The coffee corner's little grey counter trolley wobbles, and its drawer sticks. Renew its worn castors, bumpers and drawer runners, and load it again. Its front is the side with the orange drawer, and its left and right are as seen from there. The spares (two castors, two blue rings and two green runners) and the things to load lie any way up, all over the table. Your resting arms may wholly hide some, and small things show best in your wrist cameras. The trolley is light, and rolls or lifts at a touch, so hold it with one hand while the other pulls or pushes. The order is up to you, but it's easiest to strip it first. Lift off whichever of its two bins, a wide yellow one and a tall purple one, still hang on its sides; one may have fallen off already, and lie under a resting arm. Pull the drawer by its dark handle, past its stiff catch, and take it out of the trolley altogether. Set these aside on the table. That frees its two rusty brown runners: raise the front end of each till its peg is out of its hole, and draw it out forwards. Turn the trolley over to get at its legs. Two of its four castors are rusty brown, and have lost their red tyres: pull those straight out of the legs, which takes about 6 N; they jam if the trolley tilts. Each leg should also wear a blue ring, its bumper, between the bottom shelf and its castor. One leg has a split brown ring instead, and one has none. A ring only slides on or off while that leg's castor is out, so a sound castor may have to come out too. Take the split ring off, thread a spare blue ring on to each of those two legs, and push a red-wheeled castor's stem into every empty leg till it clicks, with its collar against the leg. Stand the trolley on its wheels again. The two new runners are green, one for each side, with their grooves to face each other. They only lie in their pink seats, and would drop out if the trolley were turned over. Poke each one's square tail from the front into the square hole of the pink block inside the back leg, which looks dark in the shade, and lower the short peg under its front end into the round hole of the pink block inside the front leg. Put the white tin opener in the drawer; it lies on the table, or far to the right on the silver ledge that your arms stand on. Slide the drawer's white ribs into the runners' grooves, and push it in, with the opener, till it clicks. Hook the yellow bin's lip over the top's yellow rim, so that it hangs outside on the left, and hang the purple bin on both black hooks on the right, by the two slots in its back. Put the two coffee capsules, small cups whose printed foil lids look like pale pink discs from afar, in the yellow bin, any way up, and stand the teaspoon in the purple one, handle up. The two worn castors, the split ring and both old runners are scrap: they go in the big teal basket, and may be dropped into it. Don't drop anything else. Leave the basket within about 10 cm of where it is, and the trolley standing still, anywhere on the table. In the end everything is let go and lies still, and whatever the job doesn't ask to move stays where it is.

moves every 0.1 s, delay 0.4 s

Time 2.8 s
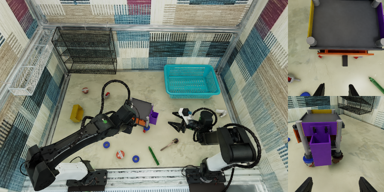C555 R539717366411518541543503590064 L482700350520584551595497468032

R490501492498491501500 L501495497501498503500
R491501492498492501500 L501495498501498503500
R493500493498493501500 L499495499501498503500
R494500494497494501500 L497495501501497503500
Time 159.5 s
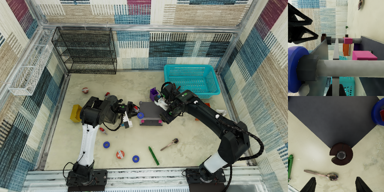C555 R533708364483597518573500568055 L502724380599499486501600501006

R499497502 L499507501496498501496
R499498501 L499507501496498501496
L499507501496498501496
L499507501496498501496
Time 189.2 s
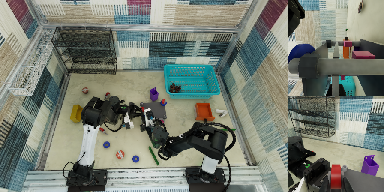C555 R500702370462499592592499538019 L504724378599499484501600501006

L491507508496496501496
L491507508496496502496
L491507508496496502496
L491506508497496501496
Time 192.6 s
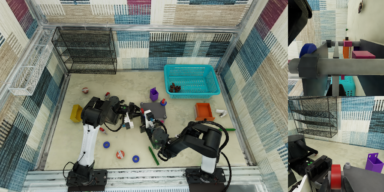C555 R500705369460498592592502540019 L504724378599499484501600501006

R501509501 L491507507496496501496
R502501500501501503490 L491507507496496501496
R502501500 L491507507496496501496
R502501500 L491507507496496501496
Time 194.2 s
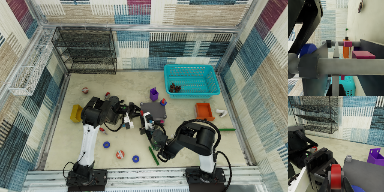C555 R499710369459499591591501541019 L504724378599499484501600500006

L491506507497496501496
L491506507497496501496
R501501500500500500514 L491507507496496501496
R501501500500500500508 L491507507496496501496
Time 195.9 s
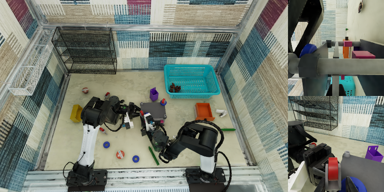C555 R502712366459506591591495541028 L504724378599499484501600501006

R492484498485481490500 L491507507496496502496
R489483496484479491500 L491506507497496501496
R490480495484479492500 L491506507497496501496
R490478493485479493500 L491506507497496501496
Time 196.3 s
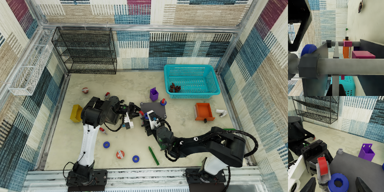C555 R508707366456522587588490547055 L504724378599499484501600501006

R490477492486479493500 L491507507496496501496
R491476492487478493500 L491507507496496501496
R491475493488478493500 L491507507496496501496
R491476494488477493500 L491506507496496501496
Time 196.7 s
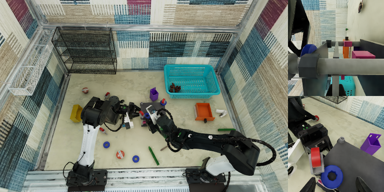C555 R510710367451547574579489560055 L504724378599499484501600501006

R490480494488478493500 L491507507496496502496
R491485493489478493500 L491507507496496502496
R490484492492481496500 L491506507497496501496
R490483493494482498500 L491506507497496501496
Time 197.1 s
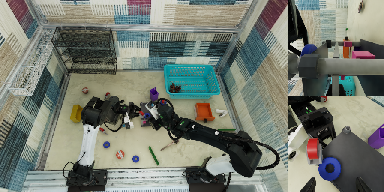C555 R512710367450566556569492572055 L504724378599499484501600501006

R490481495495483499500 L491506507497496501496
R489480499495484499500 L491506507496496501496
R488477500499487502500 L491507507496496501496
R486475499502489505500 L491507507496496501496
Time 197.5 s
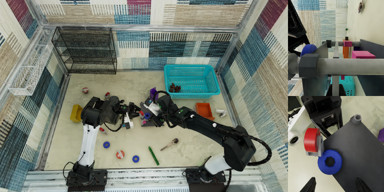C555 R513713366454581537558497581055 L504724378599499484501600501006

R486474499504492507500 L491507507496496501496
R484472502506493508500 L491507507496496502496
R483470505507494509500 L491507507496496502496
R482470506507494510500 L491506507497496501496
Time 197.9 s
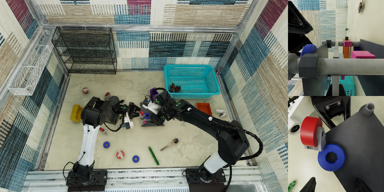C555 R515715365458587525552501586055 L504724378599499484501600501006

R484473506507495509500 L491506507497496501496
R489479504505497507500 L491506507497496501496
R493485503504498505500 L491507507496496501496
R496488502504500503500 L491507507496496501496
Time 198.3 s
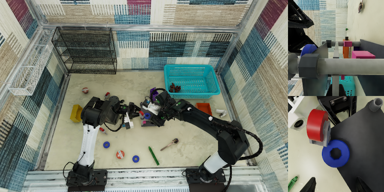C555 R514713365456587524549501587055 L504724378599499484501600501006

R498492502503500502500 L491507507496496501496
R500495502 L491506507496496501496
R500500501 L491507507496496502496
L491507507496496502496
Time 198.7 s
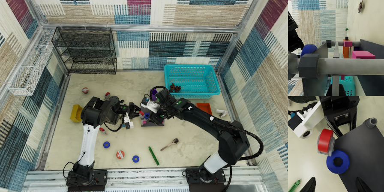C555 R511710366451583525546501589055 L504724378599499484501600501006

L491506507497496501496
L491506507497496501496
L491506507497496501496
R497506503500494499500 L491507507496496501496
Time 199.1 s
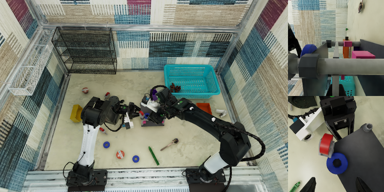C555 R511708366450582526546500589055 L504724378599499484501600500006

R493510505500488499500 L491507507496496501496
R493511505499489500500 L491507507496496501496
R492516504498488499500 L491507507496496501496
R493518502497489499500 L491507507496496502496
R492517503498489499500 L491507507496496502496
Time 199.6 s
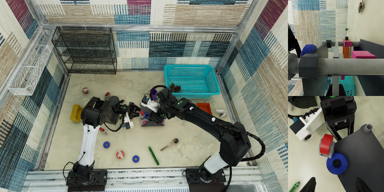C555 R510707367448582526543499590055 L504724378599499484501600501006

R493516503498490500500 L491506507497496501496
R494515501497492500500 L491506507497496501496
R494514500497494500500 L491506507497496501496
R493514499497496500500 L491507507496496501496
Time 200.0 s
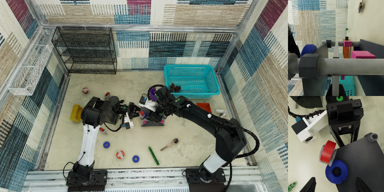C555 R507710368446582520533498594055 L504724378599499484501600500006

R494514499497497500500 L491507507496496501496
R496513499497498499500 L491507507496496501496
R498512499497498499500 L491507507496496501496
R498511498497499499500 L491507507496496502496
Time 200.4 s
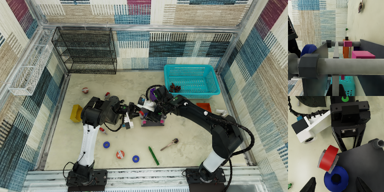C555 R506712369445582518528498596055 L504724378599499484501600501006

R498510498497499499500 L491507507496496502496
R499510498496499499500 L491506507497496501496
R499511497496499499500 L491506507497496501496
R499510497497499499500 L491506507497496501496
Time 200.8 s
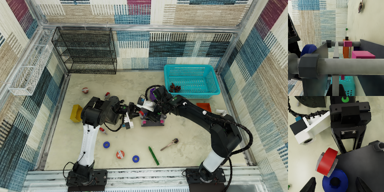C555 R505713370445582518528498596055 L504724378599499484501600501006

R500506497 L491507507496496501496
R500503498 L491507507496496501496
R501502498 L491507507496496501496
R501502498 L491506507496496501496
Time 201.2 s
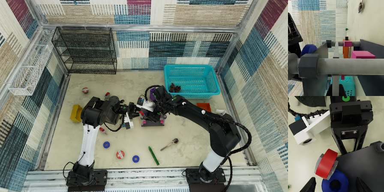C555 R505715370445582516527499596055 L504724378599499484501600501006

R501502498 L491507507496496502496
R501503498 L491507507496496502496
R501502499 L492506507497496501496
R501503499 L491506507497496501496
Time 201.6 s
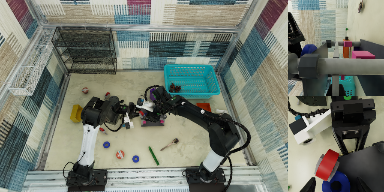C555 R505715369445582515527500596055 L504724378599499484501600501006

R501502499 L491506507497496501496
R501502499 L491507507496496501496
R501502499 L491507507496496501496
R501502499499500499494 L491507507496496501496
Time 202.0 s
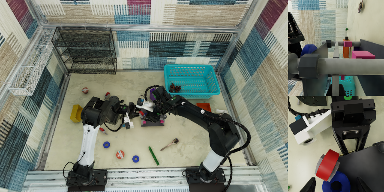C555 R505715369445582515527500596055 L504724378599499484501600501006

R501502499499500499494 L492507507496496501496
R501502499499500499488 L491507507496496502496
R501501499499500500488 L491507507496496502496
R501500499500500500488 L491506507497496501496
R501500499500500500488 L491506507497496501496
R501500499500500500488 L491506507497496501496
R501500499500500500488 L491506507496496501496
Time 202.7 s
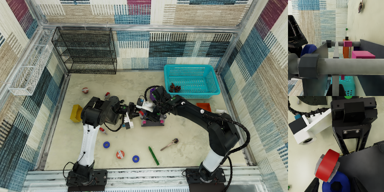C555 R505715369445582515527500596041 L504724378599499484501600500006

R501500499500500500494 L491507507496496501496
R501500499500500500494 L491507507496496501496
R501500499500500500494 L491507507496496501496
R501500499500500500504 L492507507496496501496
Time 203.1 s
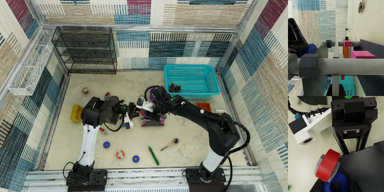C555 R505715369445582515527500596037 L504724378599499484501600501006

L491507507496496502496
L491506507496496502496
L491506507497496501496
L492506507497496501496
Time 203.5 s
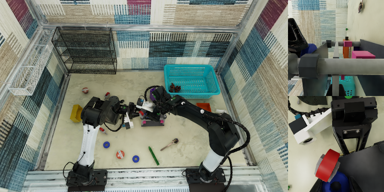C555 R505715369445582515527500596037 L504724378599499484501600501006

L491506507497496501496
L491507507496496501496
L491507507496496501496
L492507507496496501496
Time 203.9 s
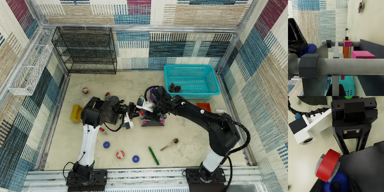C555 R505715369445582515527500596037 L504724378599499484501600501006

L492507507496496501496
L491507507496496501496
L491507507496496502496
R506499501 L492507507496496502496
R511499502 L492506507497496501496
R513491502 L491506507497496501496
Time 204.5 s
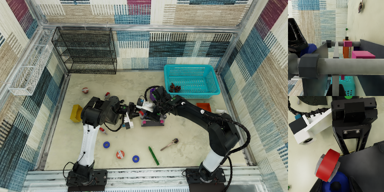C555 R505715369445582515527500596037 L504724378599499484501600501006

R515483503 L491506507497496501496
R521476502501504501500 L491507507496496501496
R524469503503507504500 L492507507496496501496
R531467503506512508500 L491507507496496501496
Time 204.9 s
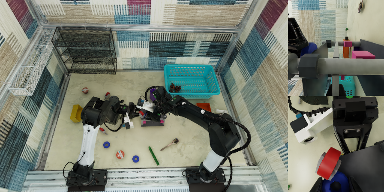C555 R506715369445582514526501597037 L504724378599499484501600501006

R536472501507516510500 L491507507496496501496
R526481502505514509500 L492507507496496502496
R521486507506514510500 L491507507496496502496
R517488511507513511500 L491506507497496501496
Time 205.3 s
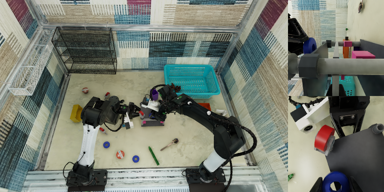C555 R515710368446582517531501595037 L504724378599499484501600501006

R519491511507513511500 L491506507497496501496
R512486512508511510500 L492506507497496501496
R506484514509508510500 L492507507496496501496
R504485514509507509500 L492507507496496501496
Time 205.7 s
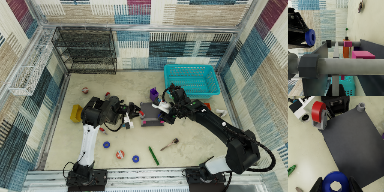C555 R526710364445580525544502590037 L504724378599499484501600501006

R505488514508507508500 L491507507496496501496
R504487513507506507500 L491506507496496501496
R502486514507506507500 L492507507496496502496
R502486514508506507500 L492507507496496502496
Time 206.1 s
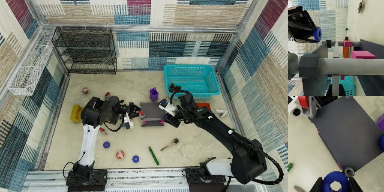C555 R532711364444577532552503585037 L504724378599499484501600501006

R503487513508506507500 L491506507497496501496
R503486513507505506500 L491506507497496501496
R500484514507504506500 L492506507497496501496
R497484514507503505500 L492507507496496501496
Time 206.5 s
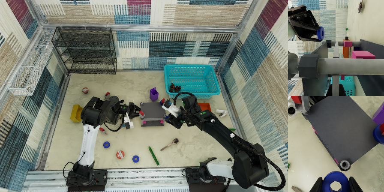C555 R535712363444575535556503583037 L504724378599499484501600501006

R496484513507502505500 L492507507496496501496
R496485513506502505500 L491507507496496501496
R496484513506502504500 L491507507496496501496
R496485513506502504500 L492507507496496502496
